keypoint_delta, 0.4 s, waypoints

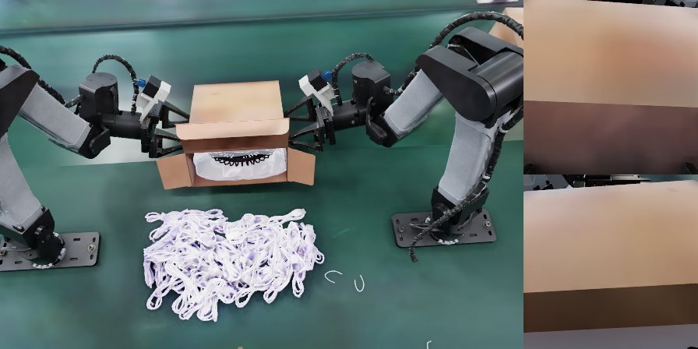R 46 728 456, -98 18 -13, -5 39 92, 86. L -169 734 452, 98 19 -3, 5 -41 -91, 85. Camera 809, -1 90 43, 100 2 0

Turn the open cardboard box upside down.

R492494521499511507500490505 L507492519499510492503490509
